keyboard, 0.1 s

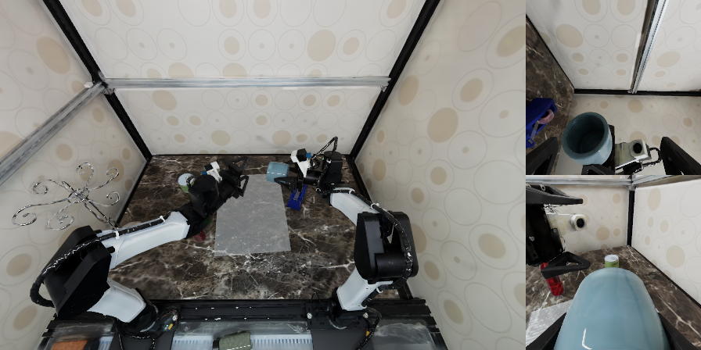R 69 550 472, -95 11 29, 30 4 95, 73. L -58 514 454, 56 3 83, 4 -100 1, 94. Camera 797, 1 77 64, 100 -1 0

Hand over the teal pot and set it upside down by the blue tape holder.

R> d8 f7 s6 e1 l3 x10 L> a9 f7 w4 k2 q2 j3
